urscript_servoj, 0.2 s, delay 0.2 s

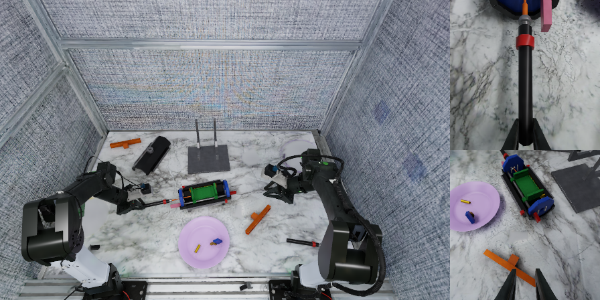R joints -6 85 65 -62 -48 -78, 288 -210 170, 19 73 -66, 97 -25 0, 22. L joints 10 96 57 -50 30 87, 291 271 54, 11 -49 -86, -97 -22 0, 13. Camera -126 -51 887, 65 -1 -76, -1 -100 1
servoj([-0.1037, 1.4820, 1.1430, -1.0777, -0.8440, -1.3567]) # right
rq_move(195) # right
servoj([0.1748, 1.6763, 0.9994, -0.8735, 0.5214, 1.5137]) # left
rq_move(219) # left

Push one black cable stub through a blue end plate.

rq_move(196) # right
servoj([0.1510, 1.6773, 0.9995, -0.8573, 0.5225, 1.4879]) # left
rq_move(255) # left
